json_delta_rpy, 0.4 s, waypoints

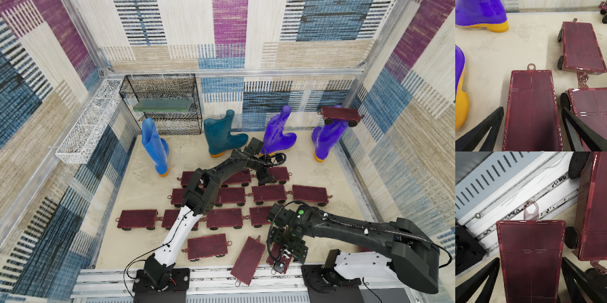R 73 -141 42, -19 14 -97, 55 84 1, 92. L 421 -159 52, 2 -75 -66, -100 -1 -1, 87. Camera -114 57 879, 63 0 -78, -2 -100 -2

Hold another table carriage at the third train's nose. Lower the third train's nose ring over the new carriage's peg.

{"right": {"position": {"x": -0.1, "y": -0.1, "z": -1.0}, "rotation": {"roll": -0.2, "pitch": 0.2, "yaw": 0.0}, "grip": 0.72}, "left": {"position": {"x": -0.1, "y": 0.6, "z": -10.5}, "rotation": {"roll": 0.8, "pitch": 0.9, "yaw": 0.6}, "grip": 0.73}}
